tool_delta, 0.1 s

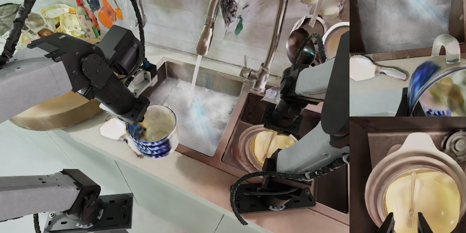R 302 552 395, 10 97 21, 88 1 -47, 31. L -104 400 334, 21 93 29, 84 -2 -54, 8. Camera 722, -3 77 64, 100 3 0

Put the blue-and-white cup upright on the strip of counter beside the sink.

R499503515499501500499 L509529510497504504492
